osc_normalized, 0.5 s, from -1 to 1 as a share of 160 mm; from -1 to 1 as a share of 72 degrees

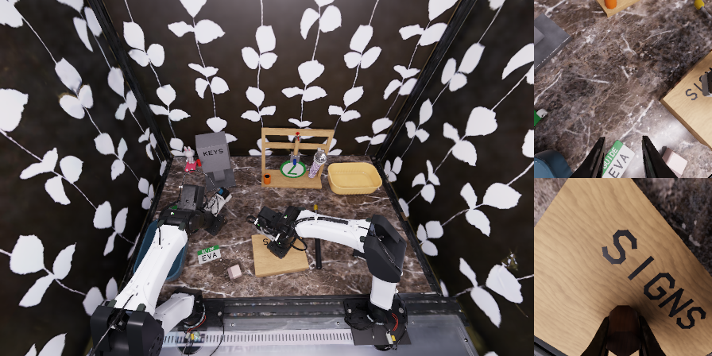R 195 10 70, 7 6 -100, 78 -63 1, 25. L 267 223 172, 47 -33 -82, -58 -82 0, 36. Camera -131 74 873, 64 -2 -77, -1 -100 1

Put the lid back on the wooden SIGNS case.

[-0.008, -0.013, -0.024, 0.012, -0.005, 0.001, 0.73, 0.000, 0.000, 0.000, 0.000, 0.000, 0.000, 0.24]
